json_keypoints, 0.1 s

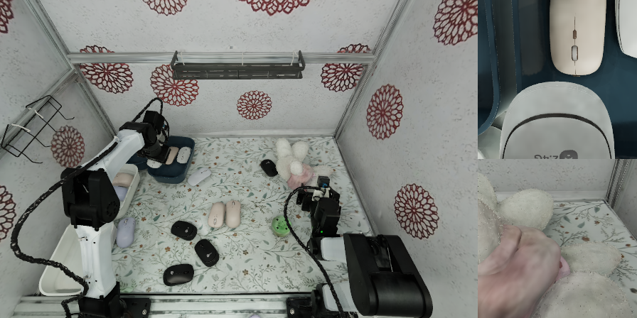R 361 -346 123, 95 -18 -24, -17 -98 7, 91. L 516 273 122, 36 20 -91, -17 -95 -28, 59. Camera -59 -62 796, 64 0 -77, -1 -100 0
{"right": {"points": [246.8, -324.0, 151.9, 370.8, -291.5, 119.4, 351.7, -400.6, 126.8]}, "left": {"points": [473.1, 248.6, 231.8, 509.4, 235.3, 111.4, 523.1, 310.2, 133.4]}}

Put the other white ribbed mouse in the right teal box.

{"right": {"points": [246.9, -324.1, 152.1, 370.9, -291.6, 119.7, 351.8, -400.6, 127.0]}, "left": {"points": [471.1, 252.1, 203.9, 508.5, 243.7, 85.6, 519.8, 306.3, 103.0]}}
